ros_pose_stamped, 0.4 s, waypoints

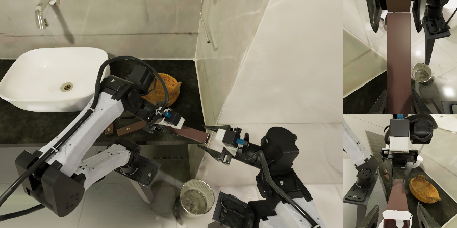R 118 2 222, 6 99 -12, 94 -1 34, 52. L 130 96 186, 17 -77 -61, -95 3 -30, 32. Camera -146 -15 705, 51 24 -83, 41 -91 0
right_pose: {position: {x: 0.1179, y: 0.0016, z: 0.2216}, orientation: {x: -0.447, y: -0.599, z: -0.554, w: 0.366}}
right_gripper: {position: 0.0519}
left_pose: {position: {x: 0.1304, y: 0.0958, z: 0.1863}, orientation: {x: 0.577, y: -0.688, z: 0.390, w: 0.202}}
left_gripper: {position: 0.0316}

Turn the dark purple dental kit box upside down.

right_pose: {position: {x: 0.1193, y: 0.0015, z: 0.2110}, orientation: {x: -0.467, y: -0.590, z: -0.548, w: 0.367}}
right_gripper: {position: 0.0524}
left_pose: {position: {x: 0.1304, y: 0.0958, z: 0.1863}, orientation: {x: 0.578, y: -0.688, z: 0.390, w: 0.203}}
left_gripper: {position: 0.0161}
